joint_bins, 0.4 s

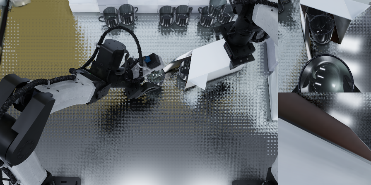R joints 12 124 100 -68 -5 81, 399 -214 63, -4 8 -100, -94 -35 1, 86. L joints -31 107 49 12 34 28, 319 9 55, 22 -78 -59, -96 -28 2, 51. Camera -9 16 852, 34 4 -94, 2 -100 -4

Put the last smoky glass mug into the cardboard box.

128 128 128 128 128 128 220 118 150 155 125 127 127 122
